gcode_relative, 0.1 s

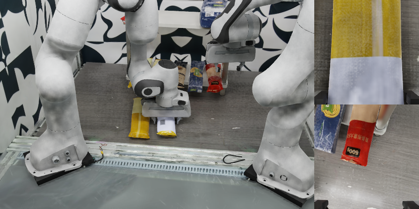R 381 -219 211, -1 0 -100, 23 -97 0, 77. L 244 28 19, 10 1 -99, 9 -100 0, 73. Camera -879 -59 826, 84 9 -54, 11 -99 0

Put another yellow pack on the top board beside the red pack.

T1 G91 G1 X0.0 Y0.0 Z0.0 A0.0 B0.0 C0.0 S78.0
T2 G91 G1 X-12.4 Y-1.0 Z9.5 A0.0 B0.0 C0.0 S33.1
